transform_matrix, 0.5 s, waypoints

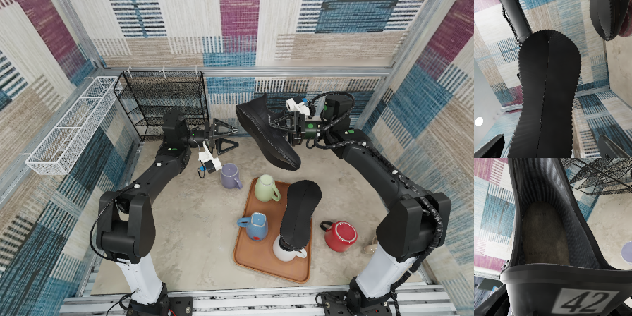R 428 -67 352, 15 98 -10, 37 -15 -92, 80. L 417 56 335, -3 -100 2, 28 -3 -96, 92. Camera -46 55 799, 63 -1 -77, -3 -100 -1
right matrix: 0.916 0.373 0.146 0.428 -0.096 -0.151 0.984 -0.067 0.389 -0.916 -0.102 0.352; gripper: 0.080
left matrix: -0.960 0.279 -0.029 0.417 0.023 -0.025 -0.999 0.056 -0.279 -0.960 0.018 0.335; gripper: 0.092

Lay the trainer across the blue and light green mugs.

right matrix: 0.919 0.366 0.146 0.431 -0.096 -0.151 0.984 -0.067 0.382 -0.918 -0.104 0.349; gripper: 0.039
left matrix: -0.960 0.279 -0.022 0.419 0.013 -0.032 -0.999 0.015 -0.280 -0.960 0.027 0.340
